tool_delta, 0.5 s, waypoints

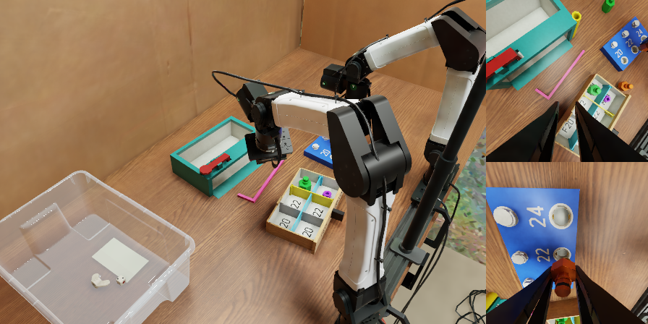R 312 720 925, 2 100 -4, 78 -4 -62, 30. L 65 634 736, 7 89 46, 98 -14 11, 24. Camera 779, 0 66 75, 100 0 0

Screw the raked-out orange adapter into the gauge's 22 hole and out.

R504498494503502499470 L447476458517498468499
